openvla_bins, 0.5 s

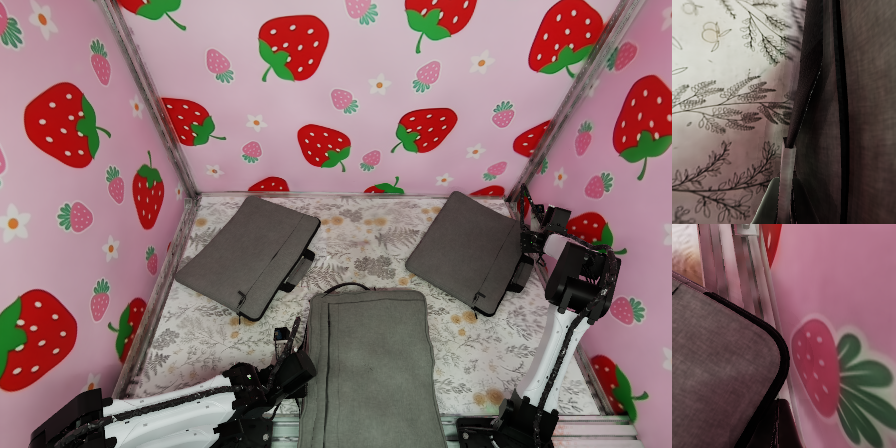R 653 58 1100, 36 4 93, 93 -4 -36, 0. L -99 365 811, 20 22 95, 97 -15 -17, 6. Camera 879, 2 -65 -76

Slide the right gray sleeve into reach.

102 118 136 139 114 128 0 128 128 128 128 128 128 0
